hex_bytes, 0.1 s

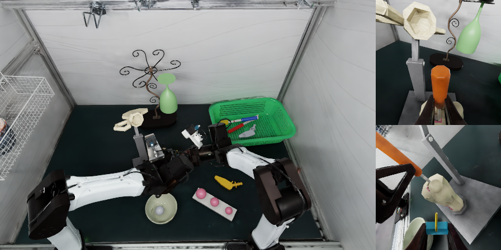R -32 723 451, -93 36 4, 27 61 75, 27. L -122 672 457, -30 27 92, 94 -10 33, 15. Camera 878, 0 76 65, 100 0 0

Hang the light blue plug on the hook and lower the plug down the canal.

800800800800800800FFF7EC7FA803801819808FFF
